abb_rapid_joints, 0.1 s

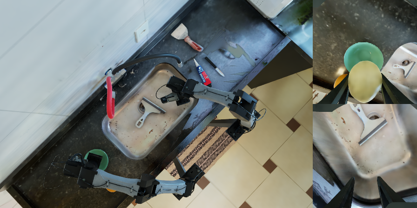R joints 20 117 83 -50 -12 -43, 366 -62 192, 3 22 -97, 89 -44 -8, 52. L joints 30 140 143 -83 0 3, 437 487 286, 15 9 -98, 46 -89 -2, 62. Camera 350 117 1409, 6 -6 -100, -71 -71 0
T_ROB_R: MoveAbsJ [19.9,117.2,83.1,-50.0,-11.6,-42.7], vmax, fine, tool0;
T_ROB_R: g_MoveTo 52.1;
T_ROB_L: MoveAbsJ [30.3,140.1,142.8,-82.5,-0.3,3.4], vmax, fine, tool0;
T_ROB_L: g_MoveTo 62.0;

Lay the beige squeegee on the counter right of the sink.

T_ROB_R: MoveAbsJ [22.7,122.6,88.4,-47.0,-14.6,-49.0], vmax, fine, tool0;
T_ROB_R: g_MoveTo 51.7;
T_ROB_L: MoveAbsJ [30.9,142.3,144.9,-82.7,0.2,4.4], vmax, fine, tool0;
T_ROB_L: g_MoveTo 20.9;
